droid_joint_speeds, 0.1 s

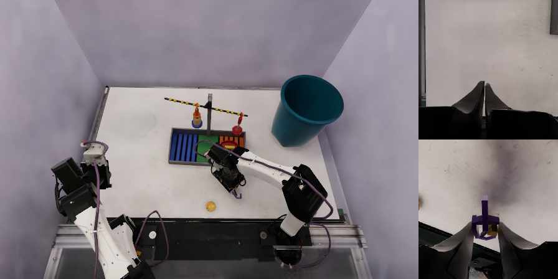R joints 47 99 66 -55 0 6, 184 -99 48, 3 3 -100, 66 -75 0, 29. L joints 36 41 51 -57 27 26, 186 366 202, 76 0 -65, 0 -100 0, 0. Camera -116 20 987, 49 -2 -87, 0 -100 2

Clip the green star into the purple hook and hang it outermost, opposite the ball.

[-0.73, -1.15, -0.58, -0.07, -0.18, -0.60, 1.00, 0.00, 0.00, 0.00, 0.00, 0.00, 0.00, 1.00]
